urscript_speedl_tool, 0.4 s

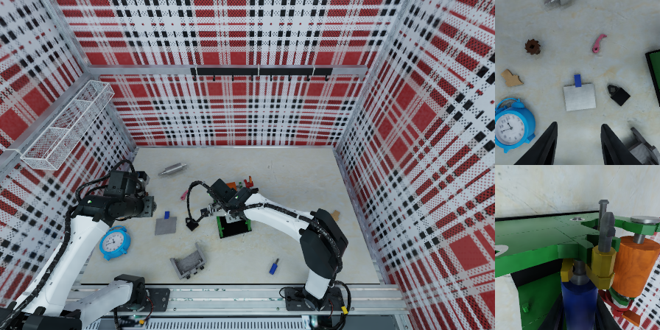R -61 750 419, -12 86 49, -21 -51 83, 28. L -353 676 380, 0 86 51, 100 0 0, 43. Camera 879, 0 76 65, 100 0 0

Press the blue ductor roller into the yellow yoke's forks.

speedl(in_tool([0.018, 0.015, -0.040, -0.06, 0.11, -0.02]), a=5) # right
rq_move(116) # right
speedl(in_tool([0.000, 0.000, 0.000, 0.00, 0.00, 0.00]), a=5) # left
rq_move(141) # left
